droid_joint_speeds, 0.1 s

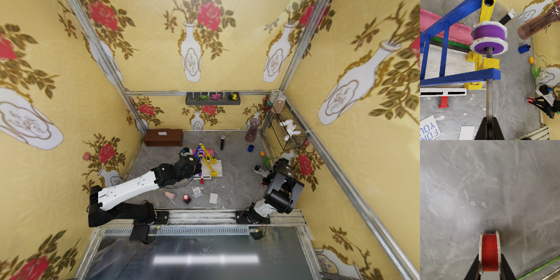R joints -37 87 48 -49 -7 -81, 204 -433 42, 10 9 -99, 69 -72 1, 20. L joints -62 74 67 -37 -18 -66, 219 9 256, 61 -45 -65, 0 -82 58, 6. Camera -134 -53 893, 65 0 -76, 0 -100 -1

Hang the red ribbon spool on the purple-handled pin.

[0.02, -0.16, 0.08, -0.23, 0.00, 0.02, 1.00, 0.00, 0.00, 0.00, 0.00, 0.00, 0.00, 1.00]
